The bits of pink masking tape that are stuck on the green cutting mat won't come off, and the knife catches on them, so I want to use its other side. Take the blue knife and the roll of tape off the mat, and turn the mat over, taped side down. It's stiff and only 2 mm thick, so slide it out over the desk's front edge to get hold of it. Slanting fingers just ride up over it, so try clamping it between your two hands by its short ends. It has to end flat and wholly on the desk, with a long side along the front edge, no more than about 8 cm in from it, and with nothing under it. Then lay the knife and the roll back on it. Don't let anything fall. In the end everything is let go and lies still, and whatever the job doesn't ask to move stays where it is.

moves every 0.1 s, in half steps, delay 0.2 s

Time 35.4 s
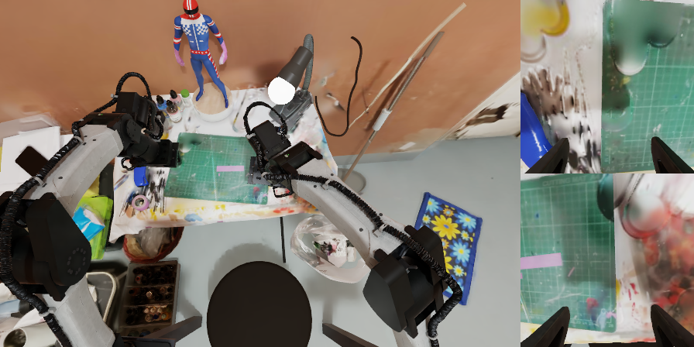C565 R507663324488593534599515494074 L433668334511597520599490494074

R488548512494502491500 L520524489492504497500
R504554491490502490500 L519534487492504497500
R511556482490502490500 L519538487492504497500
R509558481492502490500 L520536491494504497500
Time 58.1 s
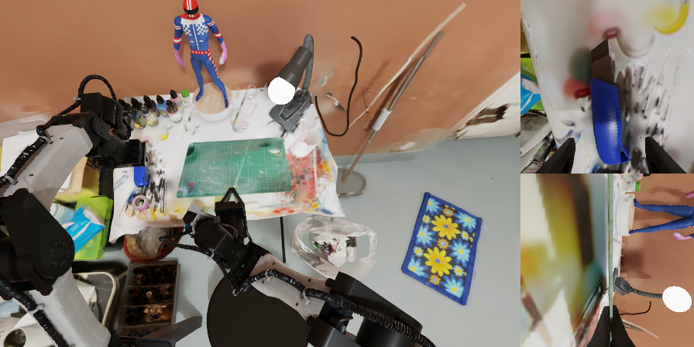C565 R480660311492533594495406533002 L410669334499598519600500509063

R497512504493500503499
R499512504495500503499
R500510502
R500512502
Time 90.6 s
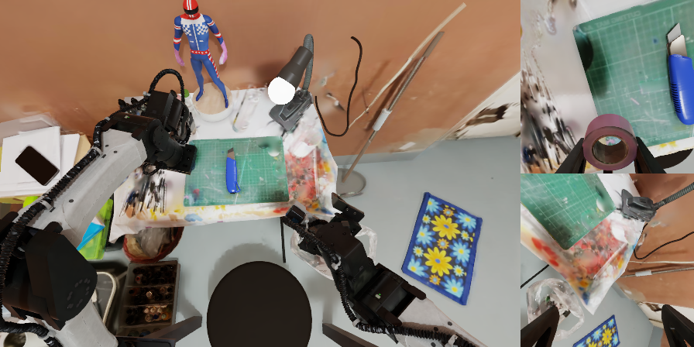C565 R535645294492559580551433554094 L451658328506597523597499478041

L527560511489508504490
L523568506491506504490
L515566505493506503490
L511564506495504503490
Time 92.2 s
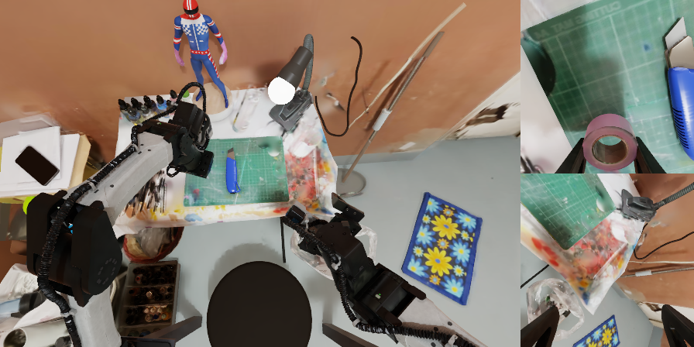C565 R535645294492559580551433554094 L457672330506598519596499474041

L506546499493504503490
L506546499493504503490
L507546497493504503490
L507546497493504503490
L506544499493504503490
L505544497493504503490
L505546497493504503490
L507546497493504503490
L507544497493504503490
L506544499493504503490
L506544499493502503490
L506544499493504503490
L506544499493504503490
L506544499493504503490
L506544499493504503490
L506544499493502503490
L506536499
L506518501
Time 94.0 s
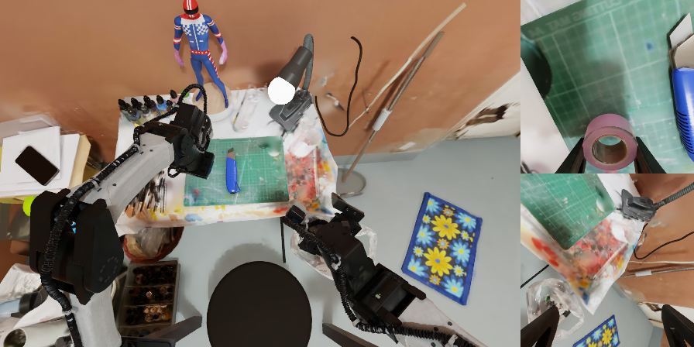C565 R535645294492559580551433554094 L457675330505598517596499473041

L506510503
L506510503
L506510503
L506510503
L506510503502502500525
L506508503502502500525
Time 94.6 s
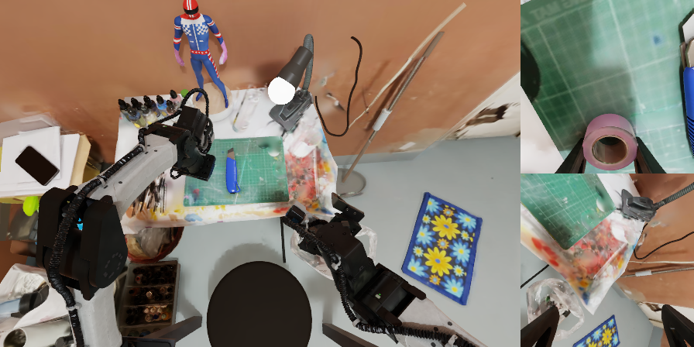C565 R535645294492559580551433554094 L457677330505599516596499473041

L504508503500502500517
L496506499
L496504497
L496504499
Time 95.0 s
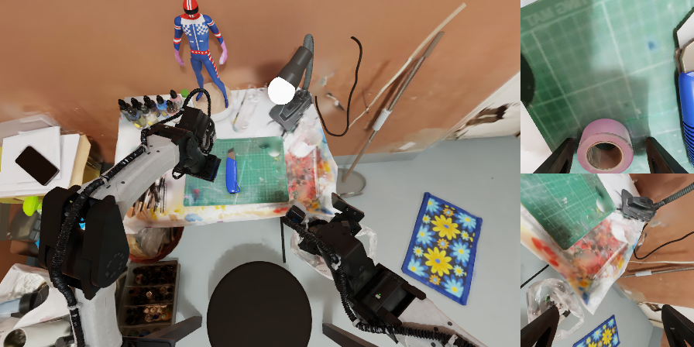C565 R535645294492559580551433554094 L458677330505598517596500472065

L496462497
L494420497
L484386489500498500500
L470368474502496500500
L441368445506490501508
L421360433513486498508
L429390445510488500510
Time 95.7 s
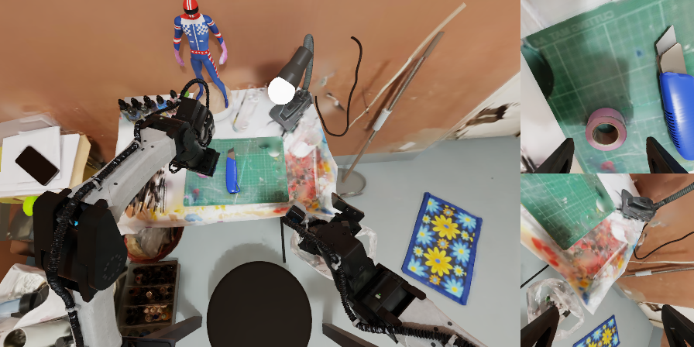C565 R535645294492559580551433554094 L458668331506598518596500472067

L418404447512484500506
L416418438512484500500
L402414422512482500505
L395392430523480498505
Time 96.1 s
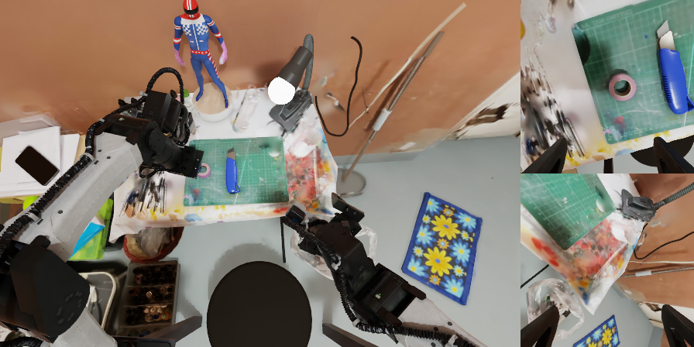C565 R535645294492559580551433554094 L448654321505597522598500479078

L398382435527482499508
L403392430525484498506
L406402426521484498509
L407410418517484497506
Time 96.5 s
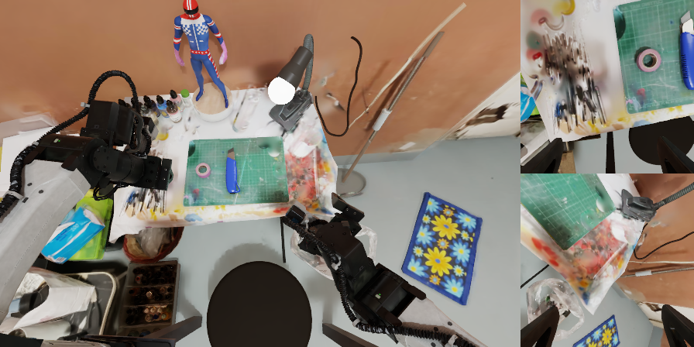C565 R535645294492559580551433554094 L432639312503594534599501489088

L439438432509490497500
L470462450
L494486464
L499494471
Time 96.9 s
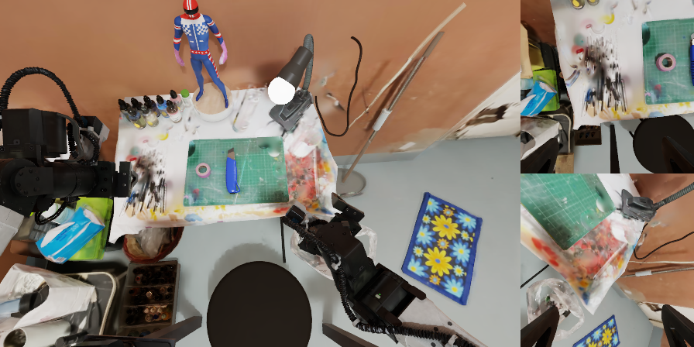C565 R535645294492559580551433554094 L420629305501590543600501497093

L499492473
L496490475
L496490475
L496490475
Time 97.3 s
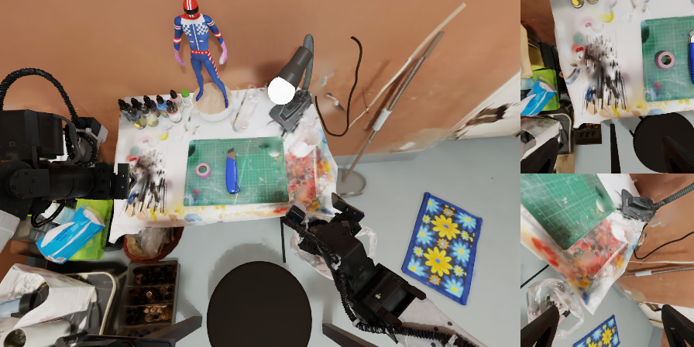C565 R535645294492559580551433554094 L420629305501591542600500496093

L496490475
L496490475
L496490475
L496490475
L496490475
L498490477
L499486486
L497490491
L496494497
